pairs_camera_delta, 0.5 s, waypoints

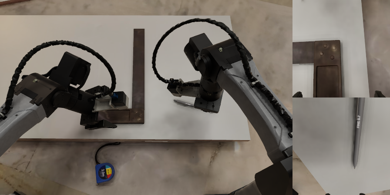R 180 21 672, 14 41 90, 31 -88 36, 30. L -96 48 664, 63 31 71, -3 92 -38, 72. Camera 792, -1 -38 -92

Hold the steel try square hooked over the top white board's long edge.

R: position x=+0 y=-3 z=-6 rotation rx=+1.5 ry=-0.4 rz=+0.6 grip=-1 | L: position x=-5 y=-3 z=-8 rotation rx=+0.1 ry=-1.8 rz=-0.8 grip=+1
